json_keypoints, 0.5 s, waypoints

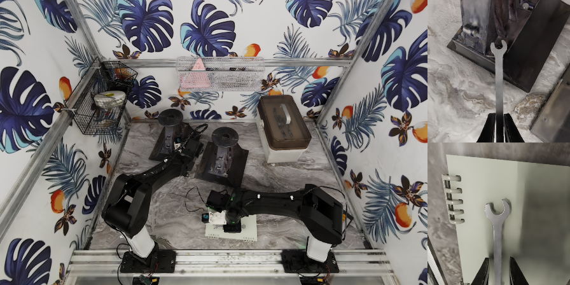R 129 -8 29, 1 3 -100, 100 -1 1, 22. L 382 213 103, 55 30 -78, 35 -93 -11, 8. Camera -131 64 893, 63 0 -78, 0 -100 1
{"right": {"points": [128.4, -11.1, 148.6, 108.2, -7.3, 28.6, 150.3, -7.7, 28.8]}, "left": {"points": [315.7, 177.3, 196.7, 386.6, 199.8, 101.5, 376.8, 226.1, 104.6]}}

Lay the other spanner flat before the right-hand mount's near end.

{"right": {"points": [127.2, -13.7, 142.9, 106.1, -11.3, 22.9, 148.8, -11.7, 23.0]}, "left": {"points": [316.3, 177.6, 196.4, 385.6, 202.3, 101.1, 378.8, 221.0, 103.1]}}
